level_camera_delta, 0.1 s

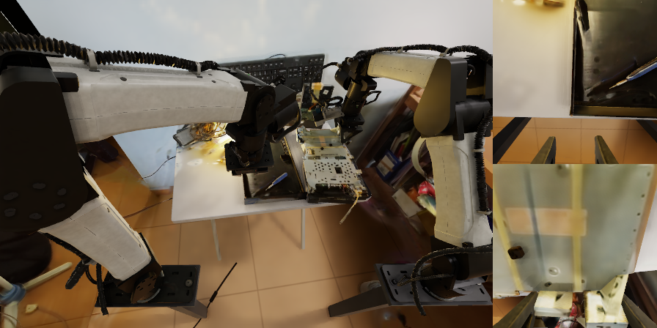R 329 469 546, 2 100 -1, 5 1 100, 68. L -2 399 320, -5 97 23, 99 2 13, 33. Camera 529, -1 76 65, 100 1 0

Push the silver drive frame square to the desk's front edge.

R498502495497499501490 L500500500500500500501
